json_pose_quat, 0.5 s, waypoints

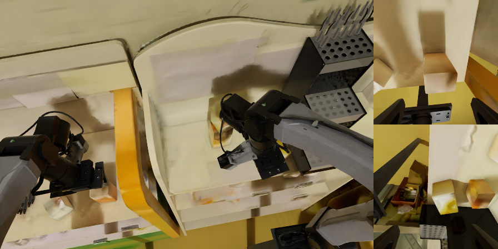R 210 -206 140, 3 -25 -97, 99 13 0, 91. L 209 274 128, -1 -12 -99, 1 -99 12, 88. Camera -7 1 777, 48 -2 -88, -14 -99 -5
{"right": {"position": [0.210, -0.206, 0.140], "rotation": [0.095, 0.655, 0.745, -0.084], "gripper": 0.091}, "left": {"position": [0.209, 0.274, 0.128], "rotation": [0.060, 0.998, 0.005, -0.008], "gripper": 0.088}}

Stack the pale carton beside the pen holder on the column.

{"right": {"position": [0.222, -0.231, 0.102], "rotation": [0.208, 0.532, 0.807, -0.153], "gripper": 0.092}, "left": {"gripper": 0.087}}
